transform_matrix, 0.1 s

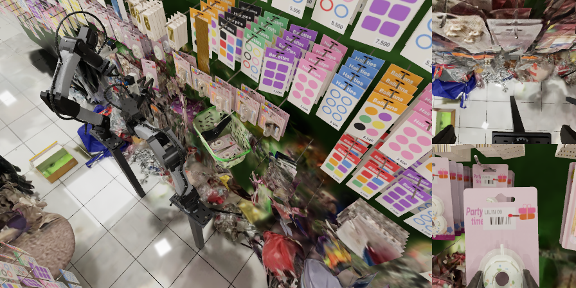R 220 103 1184, 94 26 22, 25 -97 7, 35. L 195 362 1111, 47 2 -88, 2 -100 -1, 93. Camera -260 -670 2002, 42 34 -84, 63 -78 0
right matrix: -0.234 0.247 0.940 0.220 0.015 -0.966 0.257 0.103 0.972 0.074 0.222 1.184; gripper: 0.035
left matrix: 0.883 0.024 0.469 0.195 0.016 -1.000 0.020 0.362 0.469 -0.011 -0.883 1.111; gripper: 0.093

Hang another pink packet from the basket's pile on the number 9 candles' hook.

right matrix: -0.324 0.184 0.928 0.235 -0.048 -0.983 0.179 0.128 0.945 0.013 0.327 1.220; gripper: 0.028
left matrix: 0.883 0.024 0.468 0.195 0.016 -1.000 0.020 0.362 0.469 -0.010 -0.883 1.111
